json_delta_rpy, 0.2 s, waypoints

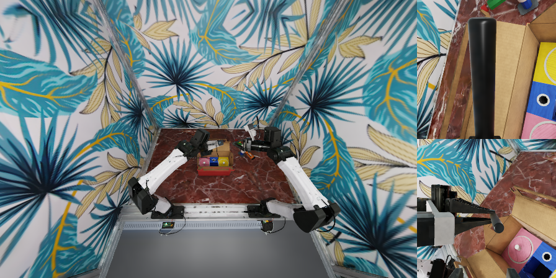R 288 -102 362, 36 88 -31, 60 -48 -64, 33. L 324 36 289, 57 -46 -68, -81 -22 -54, 12. Camera -105 62 890, 63 -2 -78, -1 -100 2

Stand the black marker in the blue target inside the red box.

{"right": {"position": {"x": 3.8, "y": 0.0, "z": -3.0}, "rotation": {"roll": -0.3, "pitch": 0.4, "yaw": -0.6}}, "left": {"position": {"x": 1.0, "y": -3.7, "z": 11.5}, "rotation": {"roll": -2.6, "pitch": -1.1, "yaw": 0.0}, "grip": 0.00}}
